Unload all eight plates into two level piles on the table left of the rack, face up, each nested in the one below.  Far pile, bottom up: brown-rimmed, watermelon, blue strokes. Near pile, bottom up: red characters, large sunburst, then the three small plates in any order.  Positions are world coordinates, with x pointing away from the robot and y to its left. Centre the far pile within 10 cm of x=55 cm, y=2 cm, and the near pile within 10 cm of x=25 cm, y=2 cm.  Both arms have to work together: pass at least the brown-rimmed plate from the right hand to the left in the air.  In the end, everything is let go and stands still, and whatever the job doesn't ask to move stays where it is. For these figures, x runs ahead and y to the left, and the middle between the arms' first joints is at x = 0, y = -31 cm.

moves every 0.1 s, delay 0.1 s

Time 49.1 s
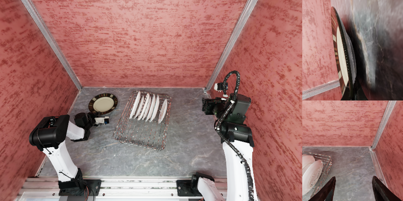C550 R571619353504539592600495498059 L400696383515538591493592462007

R496542489483499506500 L497503498499497498494
R496542489483499506500 L497503498499497498494
R496542489483500505500 L497503498499497499494
R496542489483500505500 L497503499499497499494
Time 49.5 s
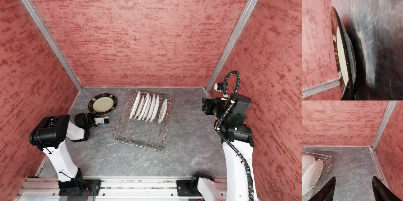C550 R571619353503539592600496498059 L400697383514538591495593463007

R497542489483500505500 L497503499
R498542489483500505500 L497503499
R497542489483500505500 L497503499
R496542489483500505500 L499503498499499499514
R497542489483500505500 L502504498498500498510
R497542489483500505500 L502503498498501498508
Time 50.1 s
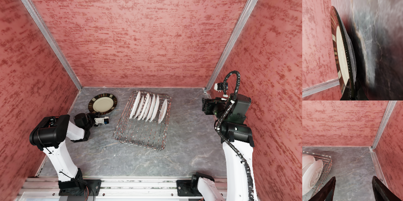C550 R571619353503539592600496498059 L399697383513538592496592462013

R497542489483500505500 L504501499
R497542489483500505500 L504501496
R497542489483500505500 L504501494
R497542489483500505500 L504500486
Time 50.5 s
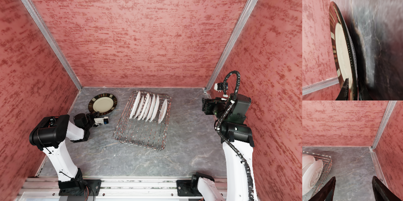C550 R571619353503539592600496498059 L398697382512538592496592462017

R497542489483500505500 L504499480499502498500
R497542489483500505500 L504490475498502498500
R496539489483500505500 L506480475498503497500
R497532490486500505500 L513462479496503491500
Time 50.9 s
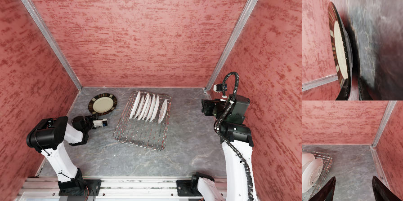C550 R571622352503543590600497499059 L397697377511539592497592461017

R497525492489500504500 L521449482494502485500
R498521493490500503500 L535445484489501473500
R497519493491499503500 L545451483483500464500
R497518493491499503500 L555459484477500457500
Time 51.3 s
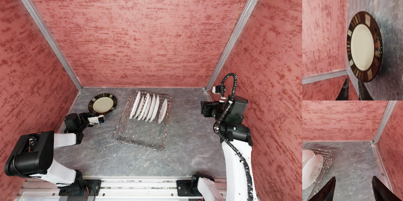C550 R571625351502546589600498499059 L399677373513536592509592463017

R497517493492500503500 L557463482473499454500
R498517494492500503500 L562471476468498455500
R498517494492500503500 L566477472465497457500
R498517494492500503500 L573484467461498459500
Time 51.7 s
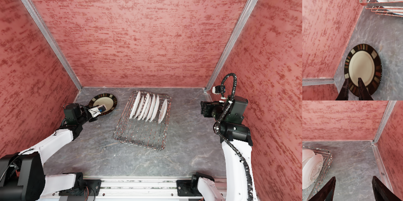C550 R570625351502546589600498499059 L415661371527543586544574449017

R498517494492499503500 L575488463459497462500
R498517494492500503500 L575489461458497464500
R497517494492500503500 L574487461457497465500
R497517494492500503500 L570491466460497468500
